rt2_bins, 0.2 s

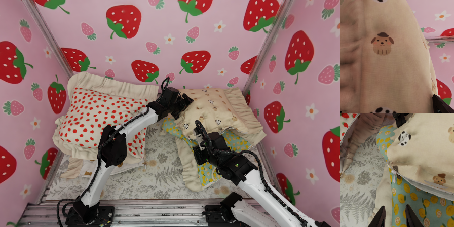R 230 -170 201, 66 32 -68, 44 -90 0, 28. L 495 -142 179, 54 -64 -55, 17 -55 82, 93. Camera -123 -48 876, 63 0 -78, -1 -100 0

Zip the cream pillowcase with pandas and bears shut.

0 129 133 127 129 127 128 175 129 128 130 126 127 129 4
